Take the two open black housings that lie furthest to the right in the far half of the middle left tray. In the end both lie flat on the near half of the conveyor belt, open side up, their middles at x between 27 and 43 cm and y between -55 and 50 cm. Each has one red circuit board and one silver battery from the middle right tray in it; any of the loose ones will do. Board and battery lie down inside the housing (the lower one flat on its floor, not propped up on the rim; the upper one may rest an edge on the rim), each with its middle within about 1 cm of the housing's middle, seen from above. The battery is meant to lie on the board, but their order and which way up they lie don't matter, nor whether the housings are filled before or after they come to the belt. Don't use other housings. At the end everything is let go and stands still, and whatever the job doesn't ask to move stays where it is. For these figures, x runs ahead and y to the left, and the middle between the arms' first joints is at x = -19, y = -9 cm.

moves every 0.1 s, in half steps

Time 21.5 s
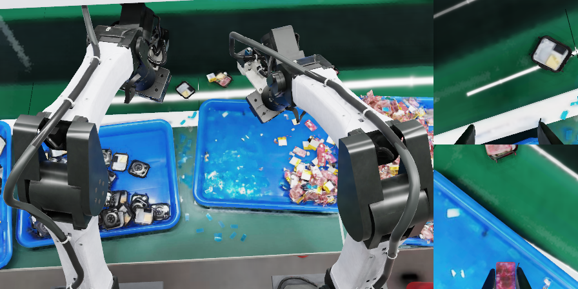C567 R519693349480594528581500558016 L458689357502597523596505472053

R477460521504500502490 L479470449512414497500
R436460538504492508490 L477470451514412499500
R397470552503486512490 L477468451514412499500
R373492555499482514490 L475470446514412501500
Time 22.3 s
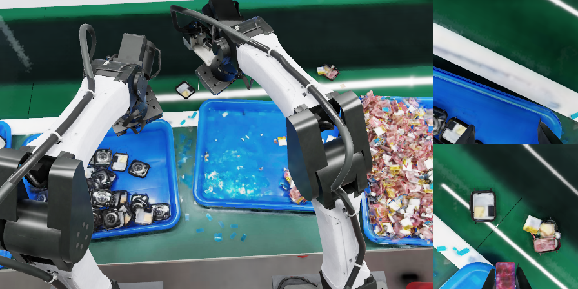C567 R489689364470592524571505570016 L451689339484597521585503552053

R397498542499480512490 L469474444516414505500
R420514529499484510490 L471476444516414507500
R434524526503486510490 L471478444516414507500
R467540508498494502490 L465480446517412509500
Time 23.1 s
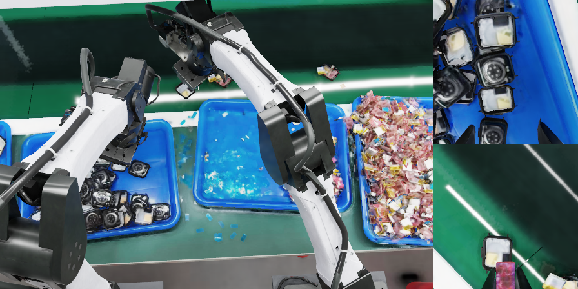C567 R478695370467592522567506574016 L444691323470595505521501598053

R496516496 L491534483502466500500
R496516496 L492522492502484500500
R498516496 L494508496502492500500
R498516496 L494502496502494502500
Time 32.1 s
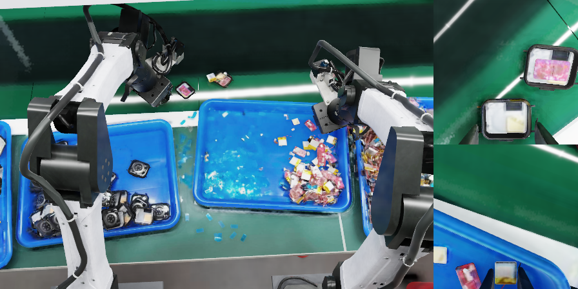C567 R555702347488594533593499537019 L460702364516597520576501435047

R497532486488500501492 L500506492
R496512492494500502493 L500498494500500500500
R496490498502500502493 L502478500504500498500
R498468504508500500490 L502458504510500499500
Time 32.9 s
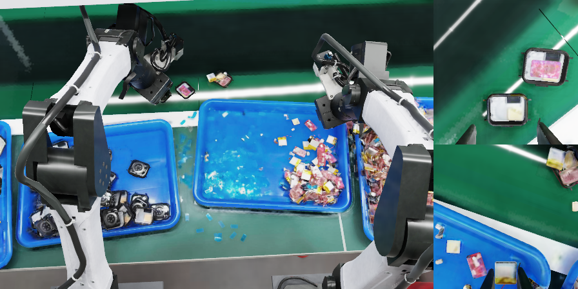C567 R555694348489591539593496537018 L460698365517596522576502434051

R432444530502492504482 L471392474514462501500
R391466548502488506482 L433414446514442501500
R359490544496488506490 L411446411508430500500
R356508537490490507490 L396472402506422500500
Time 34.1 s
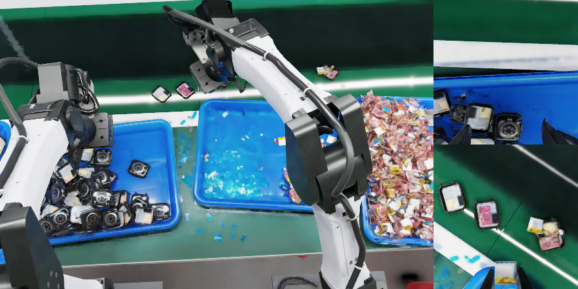C567 R489687363472592528581507558018 L430687331496594534600502508060

R408526525494494506490 L499524490
R429536522494496504490 L501518490
R467554510494500496490 L503510490
R492566504495504490490 L500508492
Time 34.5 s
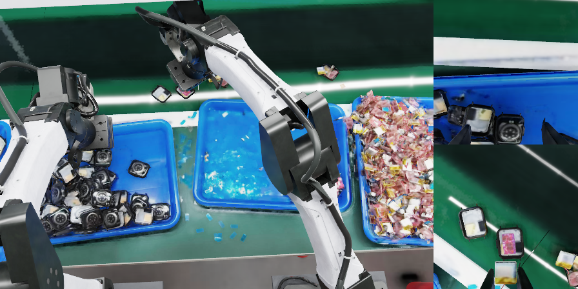C567 R476690366470592526579509561018 L430689330497594533600501509060

R502552502496504492490 L500508492
R506542500496504492490 L500508492
R508540498494502494490 L500508492
R506536498494502494490 L498506492
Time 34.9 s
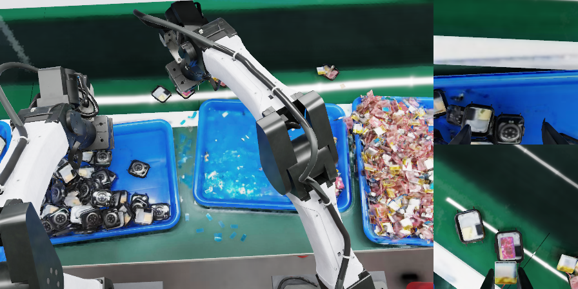C567 R476692366471592527580507560018 L430689330497594533600500509060

R504536496494500496490 L498504494
R504536496494500496490
R504536496494500496490
R504534496494500496490
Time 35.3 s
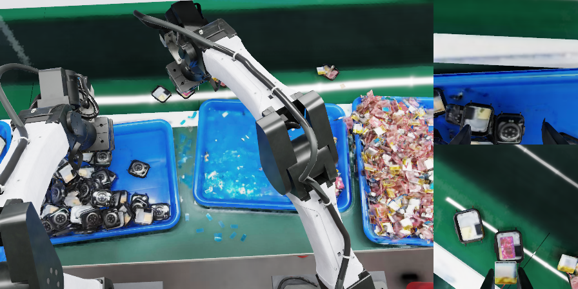C567 R476692366472592527580507560018 L430690330497595533600500509060

R504534498494500496490
R504532498494500496490
R504532498494500496490
R504532498494500496490
R504532498494500496490
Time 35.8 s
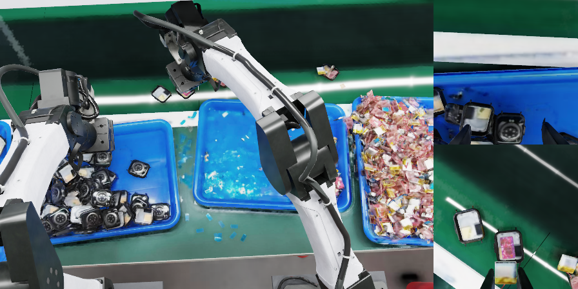C567 R476692366472592527580507560018 L430690329497595532600500509060

R502532498494500496490 L500496500
R502528498
R502514500 L500496500
R502504502 L500496502
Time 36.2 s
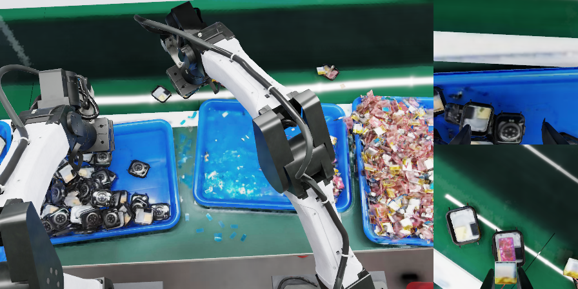C567 R477696366473593525580508559018 L430690329497595532600500509060

L500496502
L500496502
L500496502
L500496502
R495500510504502498504 L500496502
R491496519506506496500 L500496502
R486500527508508496490 L500496502
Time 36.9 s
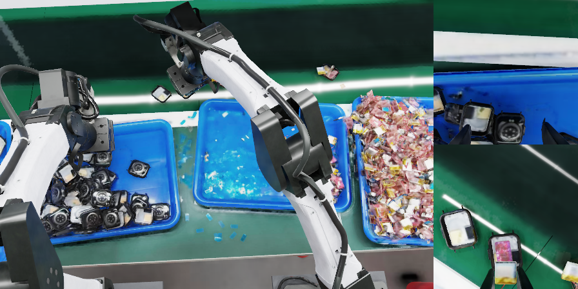C567 R476697367475593526581506558018 L430690329497595532600500509060

R482508527510510495490 L500496502
R491524512506508492490 L500496502
R500534498501506490504 L500496502
R502524496500504494500
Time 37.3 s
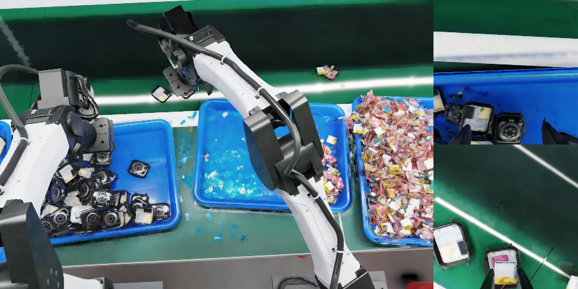C567 R475700369479594528583501556018 L430690329497595532600500509060

R502520496500504496490
R502514496500502498514
R500512494498502498506
R498500496500500500500
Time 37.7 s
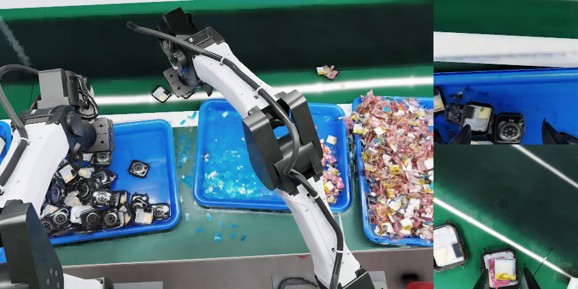C567 R476701369480594529583500555026 L430690329497595533600500509060

R496490498
R494466500506500502500
R492442504512500507500
R492426508513500509500
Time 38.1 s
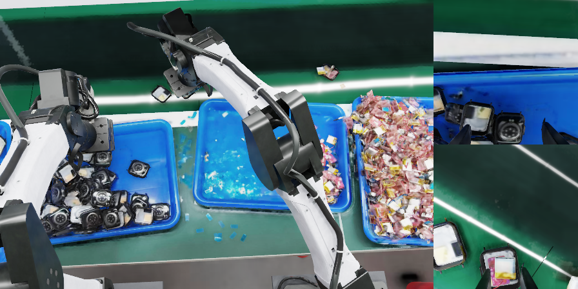C567 R476701369481594529583500555024 L430690329497595533600500509060

R492414508515500509500
R508398502513498511500
R524388497510496509500
R569404482508494508500
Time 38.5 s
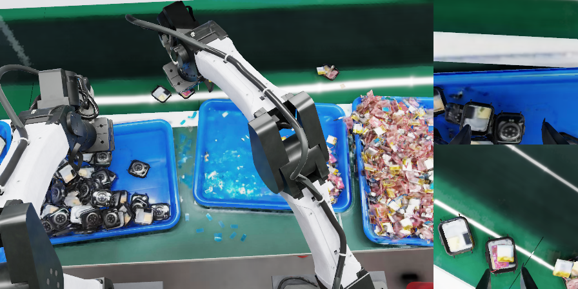C567 R477693368479593531583500556024 L430690329497595533600500509060

R602426472509492511500
R633450462507492510500
R639462454506490508500
R631468446506486508505
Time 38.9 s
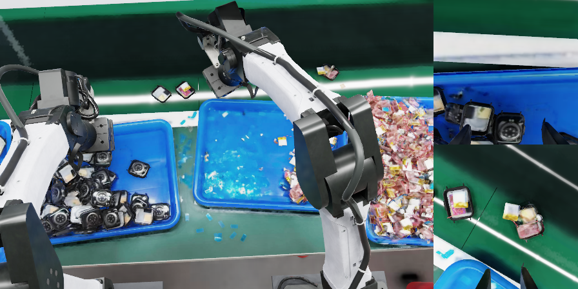C567 R497690363478592532584501555024 L430690329497595533600500509060

R626470443506482508505
R625470445507482510500
R625470447509482511500
R621474445508480508500
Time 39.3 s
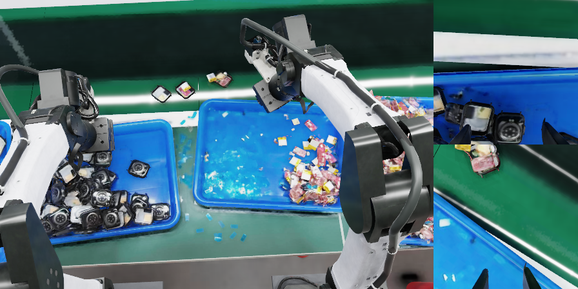C567 R525690353476592530582503557028 L430690329497595533600500509060

R616476443508480508500
R601480446508480508500
R591484449508480508500
R564506464506480508500
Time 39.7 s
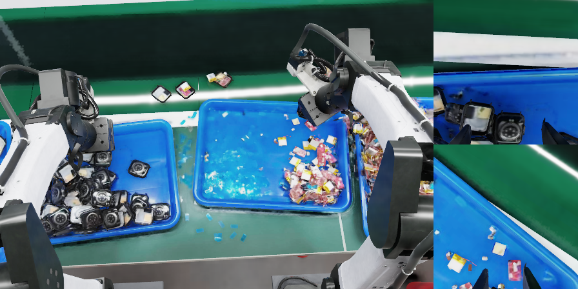C567 R545690346474592528581505559028 L430690329497594533600500509060

R542528472504482508500
R513534481502488502500
R493534488500492496500
R489524489
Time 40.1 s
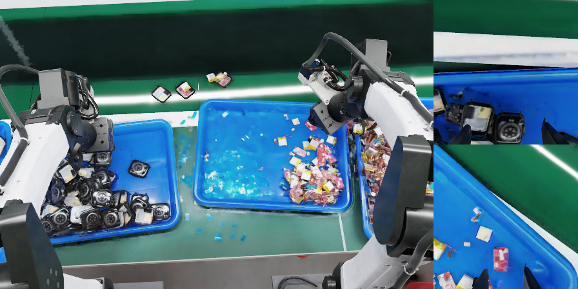C567 R549695344473592528578504562028 L430690329497594533600500509060

R491514489
R494508492
R494506494
R494506492
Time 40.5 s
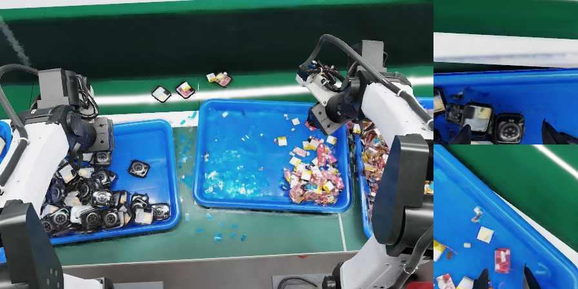C567 R549695344474593528578503562028 L430690329497594533600500509060

R494506492
R494506492
R494506494
R494506494
R494504494
R494504494
R494504494
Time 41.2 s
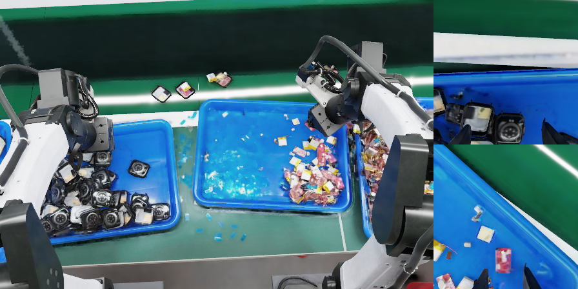C567 R549696343474593527578503562028 L430690329497594533600500509060

R494502496
R494502496
R494502496
R494502496
R494502496
R494502496
R494500498
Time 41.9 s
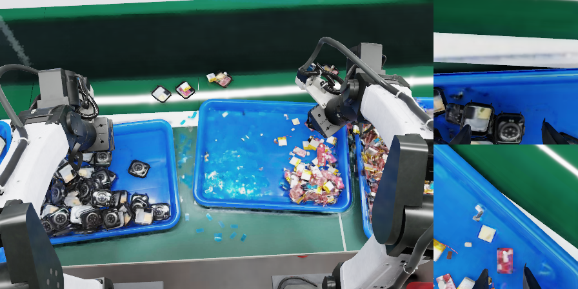C567 R549697343474593527578503562028 L430690329497594533600500509060

R496498500
R496496500
R498496500
R498496500
hold
R498496500
R498496500
R498496500
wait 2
R498508500500500500500
R498518500500500496500
R500528500500502494500
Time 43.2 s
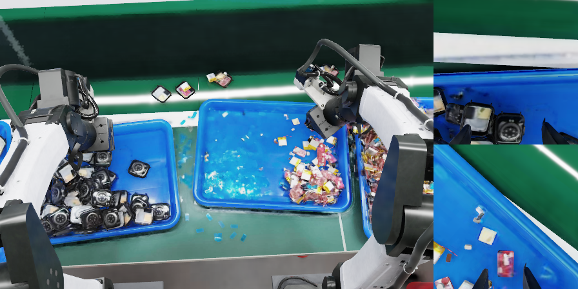C567 R548697343474593528578503563028 L430690330497594533600500509060

R502536498498502492500
R506542492492504492500
R507546488486504493500
R507548486484504495500
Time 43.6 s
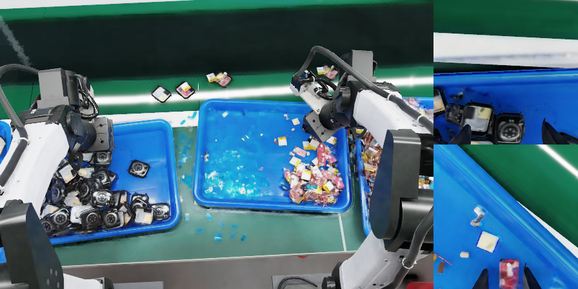C567 R548702343476593527577502564028 L430690330497594533600500509060

R507546486484504495500
R507548486484504497481
R505552484484504497481
R503532484488504497491
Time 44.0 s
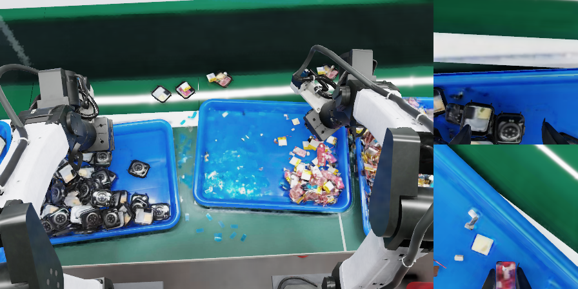C567 R548702344477593528577500564016 L430690330497594533600500509060

R503512488494504498494
R504490496500504498494
R504468502508504496494
R504452506512504497490
R505434510518504495490
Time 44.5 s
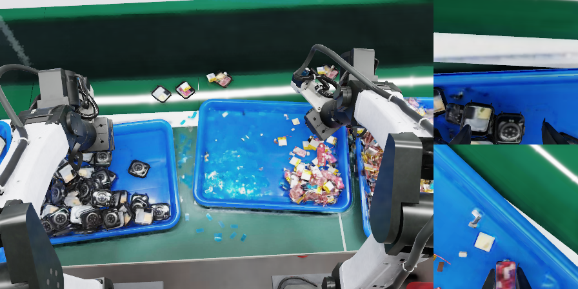C567 R548698344477592531577498564016 L430690330497594533600500509060

R493416518516502499490
R479406519512500503490
R440432534506498502490
R405458548504496502490
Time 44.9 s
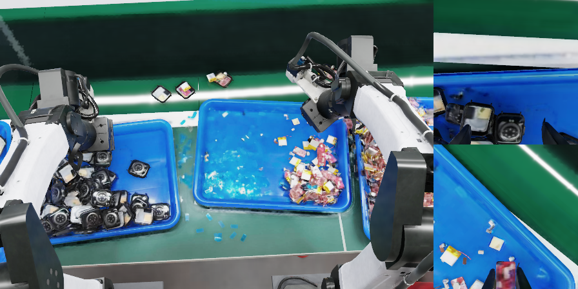C567 R541689346475591533574496567016 L430690330497594533600500509060

R375480547500496504490
R371500542496498504490
R371502542494502504490
R371494546496502506490
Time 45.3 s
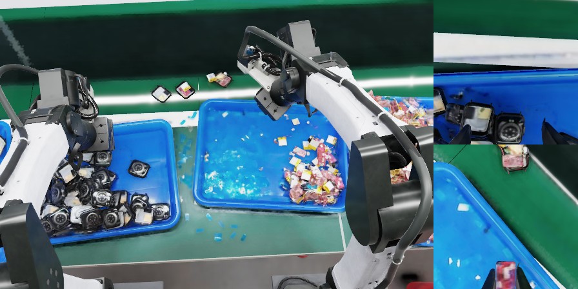C567 R517688351469591529568500574016 L430690330497594533600500509060

R369492548498502506490
R369494548498502506490
R365496544496500506490
R361494542495498510490
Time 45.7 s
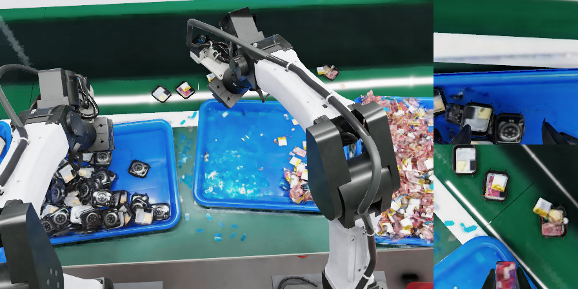C567 R493688357464590525563504578016 L430690330497594533600500509060

R363494542496498508490
R365496542496498508490
R377498539498498508490
R390502534498500508490
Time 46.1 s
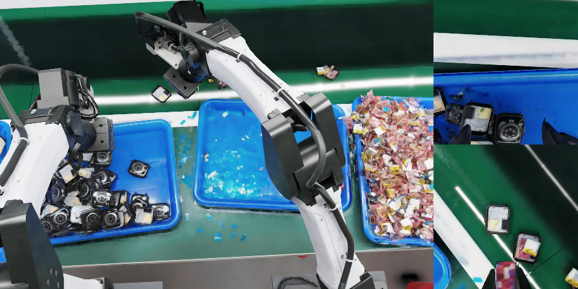C567 R472688362460589521559507581016 L430690330497594533600500509060

R418514527498500506490
R438526524498502506490
R473542516498506498490
R497554510499510490490
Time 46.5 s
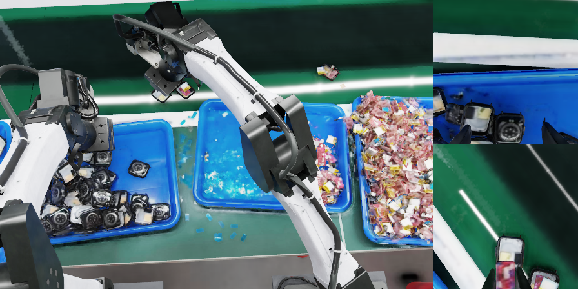C567 R461692365458589520557509582016 L430690330497594533600500509060

R504538508501510490490
R506526508500508492490
R508524506498506494490
R508524506498506494490
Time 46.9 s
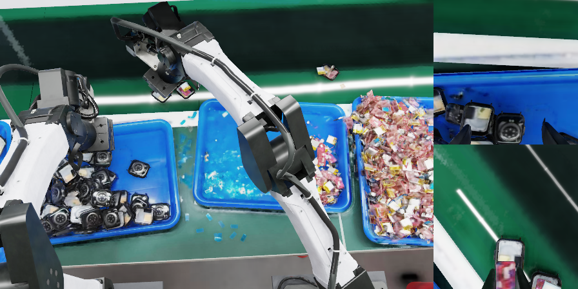C567 R461694365460589521558507581016 L430690330497594533600500509060

R508524506498506494490
R508522506498506494490
R508520506498506494490
R508520506498506496490
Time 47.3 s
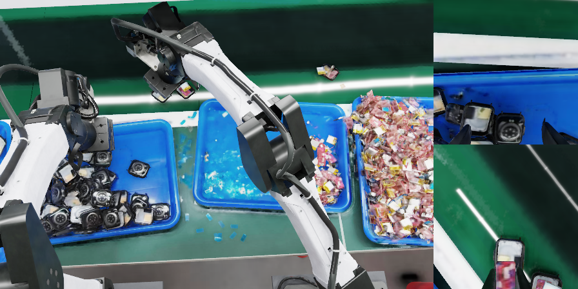C567 R461694365460589520558507581016 L430690330497594533600500509060

R506518506500506496490
R508518506498506496490
R508518506498506494490
R508516506498506496490
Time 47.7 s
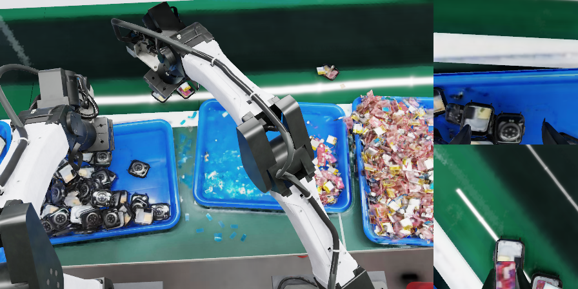C567 R461695365460589520558507581016 L430690330497594533600500509060

R508516506498506496490
R506516506500506496490
R506514508500506496490
R508516506498506496490
R508516506498506496490
R506514506500506496490
R508516506500506496490
R508516506498506496490
R508514506498506496490
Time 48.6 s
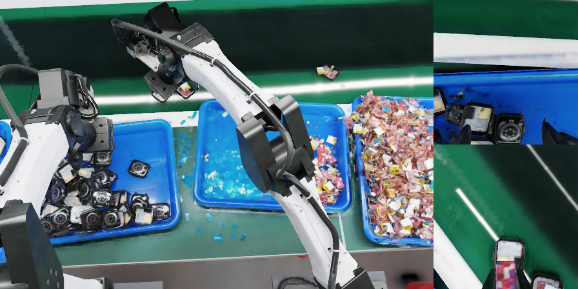C567 R461695365460589520558507581016 L430690330497594533600500509060

R508512506498506496490
R508512506500506496490
R506512506500506496490
R508512506498506496490
R508512506498506496490
R506512508500506496490
R506512508500506496490
R506512508500506496490
R506512508500506496490
R501510514502508494504
R495508522506510494500
R491518521506512492490
R491526517507512490490
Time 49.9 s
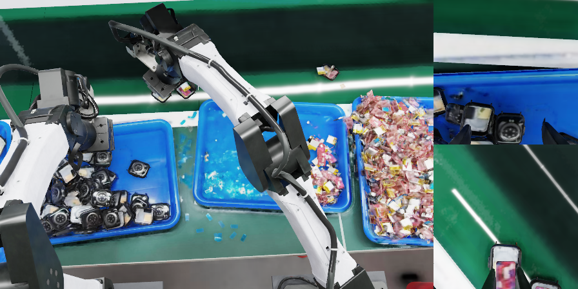C567 R460697366463590523560505580016 L430690330497594533600500509060

R500538508503512488504
R508546502501510486500
R510536505501508488490
R510530503500508492490
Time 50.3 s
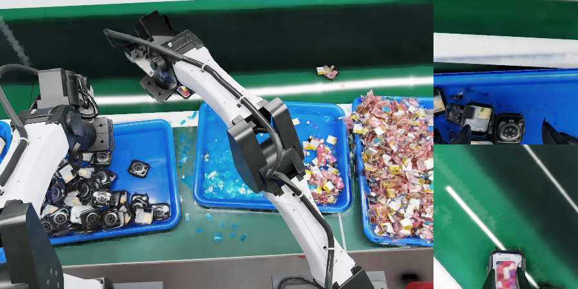C567 R460701366467591524562502578016 L430690330497594533600500509060

R508524502500506494514
R506520500498504494505
R504504502500504496500
R502490506502504498500
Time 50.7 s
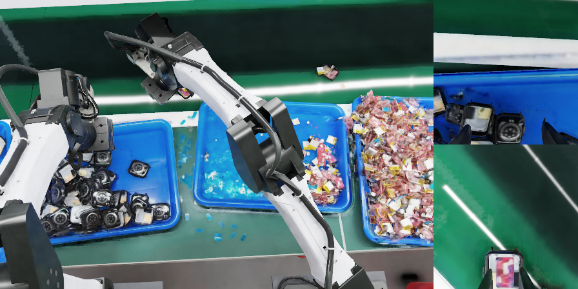C567 R461702366469592524563501578021 L430690330497594533600500509060

R498462508508504502500
R493432514514504507500
R493418514515504509500
R493406516517504511500
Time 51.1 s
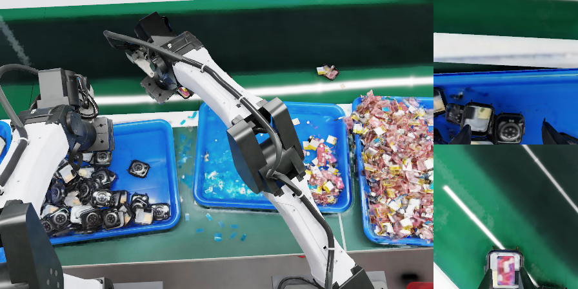C567 R460700366468591525563500578021 L430690330497594533600500509060

R512392509513498509500
R530392502508490506500
R573414482508478504500
R600430472512466509500
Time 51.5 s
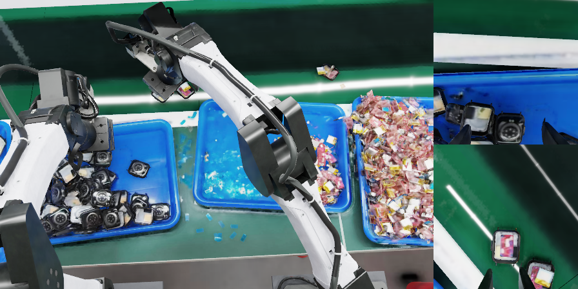C567 R465692363466591524558500581021 L430690330497594533600500509060

R633446456512460507500
R637456448510454505500
R632470436508448502511
R626478431508444504511
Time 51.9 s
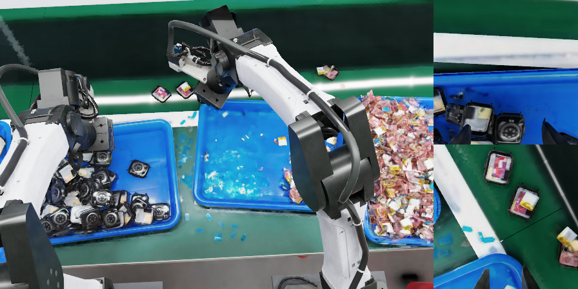C567 R490689353462591517542501591029 L430690330497594533600500509060

R624478433508444506505
R626476435510444507500
R624476437512444507500
R620476437514442507500
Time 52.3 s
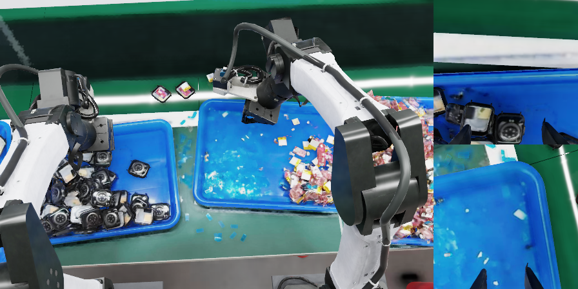C567 R510690343460591506523503597031 L430690330497594533600500509060

R608480444514446507500
R597484450516448507500
R576510464512456505500
R562534474510462501500
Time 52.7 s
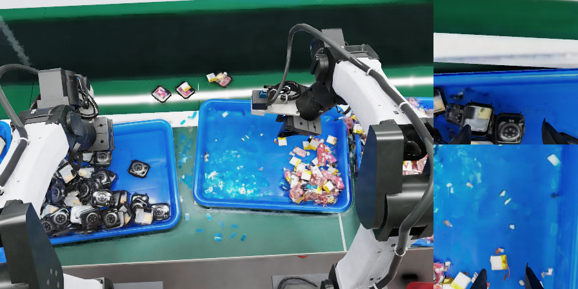C567 R530691335458591499499501600031 L430690330497594533600500509060

R529536482506474498500
R505538484500484496500
R498526494498492496500
R498520492496496496500
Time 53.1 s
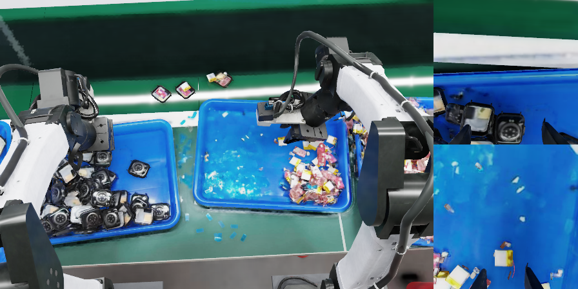C567 R532695333459591497491499600031 L430690330497594533600500509060

R502512494
R502510494
R502510494
R502510494
R502510494
R502508496
R502508496
R500508496
R500508496
R500508496
R500506496
R500506496
R500506498
R500506498
R500506498
R500504498
R500504498
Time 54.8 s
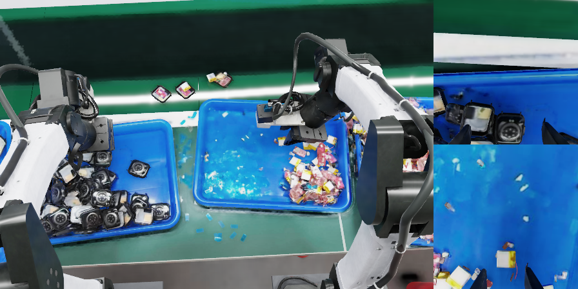C567 R532696333460592496491500600031 L430690330497594533600500509060

hold
hold
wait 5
R498510502500504498500
R496520504500508494500
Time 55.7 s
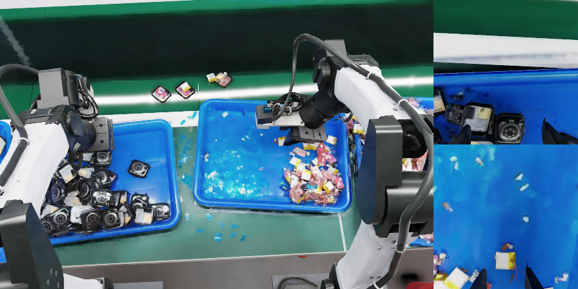C567 R532697333461592497491499600031 L430690330497594533600500509060

R498528502498508492500
R500532498497508490500
R502534494492508492500
R503532490490506493500
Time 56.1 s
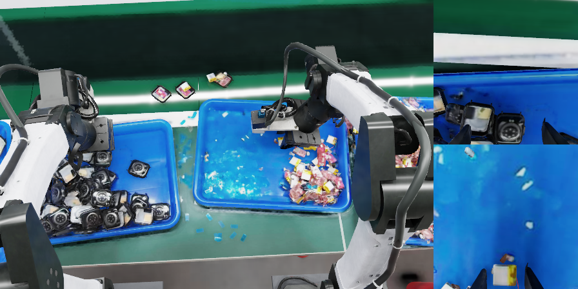C567 R531702333464593497492500600031 L430690330497594533600500509060

R505532490488506497500
R505540486484504497500
R505544484484504497481
R505548482482504495481
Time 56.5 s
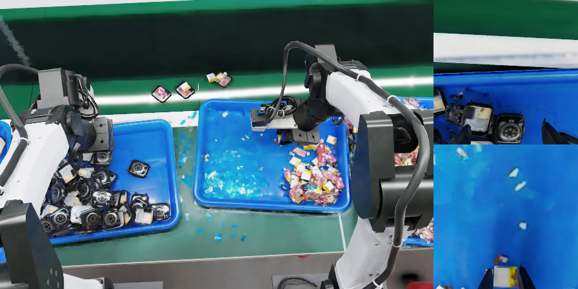C567 R531702334464593498492499600020 L430690330497594533600500509060

R505528480486504495491
R507510484492504496493
R506490492500504496493
R504470498508504496493
R504452502514504497490
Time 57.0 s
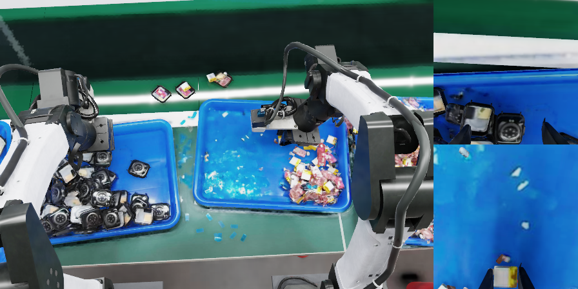C567 R531702334464593498492499600020 L430690330497594533600500509060

R503436510520504499490
R495410524520510501490
R484396527514514503490
R441422547506528504490
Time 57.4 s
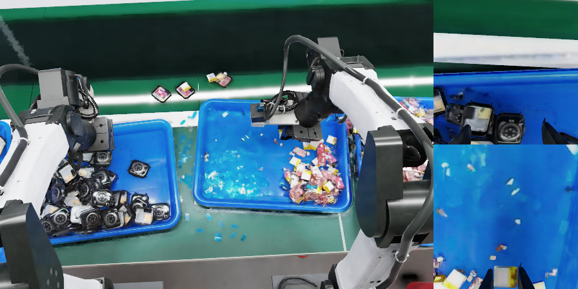C567 R529693335465594503495494600020 L430690330497594533600500509060

R402448568504542506490
R374468569496552508490
R370484566489562509490
R374486567487568511490
